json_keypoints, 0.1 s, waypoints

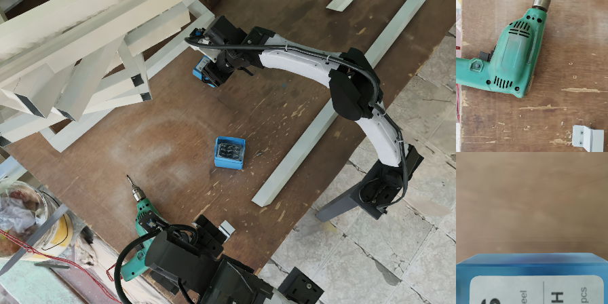R 562 -132 63, 45 19 -87, 13 -98 -15, 59. L 280 270 318, 50 -1 -87, -1 -100 1, 92. Camera 182 244 1135, 17 -21 -96, -76 -65 0
{"right": {"points": [508.1, -154.5, 167.8, 557.1, -93.1, 68.7, 567.1, -170.8, 57.2]}, "left": {"points": [220.6, 271.4, 422.2, 279.8, 214.2, 318.6, 280.5, 325.9, 317.4]}}

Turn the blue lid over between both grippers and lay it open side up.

{"right": {"points": [504.1, -158.2, 178.9, 555.6, -99.6, 80.6, 564.8, -171.2, 69.8]}, "left": {"points": [220.7, 271.4, 422.2, 279.9, 214.2, 318.6, 280.5, 325.9, 317.5]}}
